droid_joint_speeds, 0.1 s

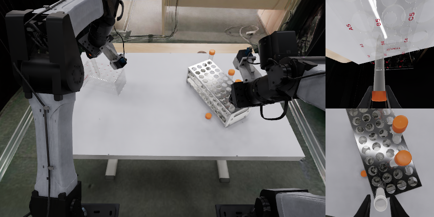R joints 2 72 48 -37 -5 -6, 303 -202 125, 48 12 -87, 18 -98 -3, 30. L joints -6 132 121 -65 -31 116, 507 268 121, 25 49 -83, -89 46 0, 20. Camera -56 16 567, 59 0 -81, 0 -100 1

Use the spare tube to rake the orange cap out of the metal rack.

[0.00, 0.00, 0.01, 0.00, 0.00, 0.00, 0.69, 0.00, 0.01, 0.02, -0.01, 0.00, 0.00, 0.81]
